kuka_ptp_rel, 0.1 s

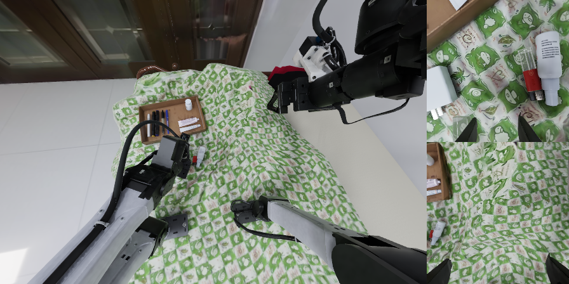R joints -13 78 99 -85 -6 -11, 278 -233 326, 46 1 -89, 0 -100 -1, 92. L joints -26 64 32 -33 -6 2, 230 98 80, 43 -9 -90, -42 -90 -11, 38. Camera 89 17 568, 39 -13 -91, -15 -99 7

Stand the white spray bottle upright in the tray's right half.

R: GRIP(91.8)
L: PTP_REL {A1 -2.02, A2 -0.03, A3 -0.66, A4 1.62, A5 -1.36, A6 -1.16}
L: GRIP(37.5)
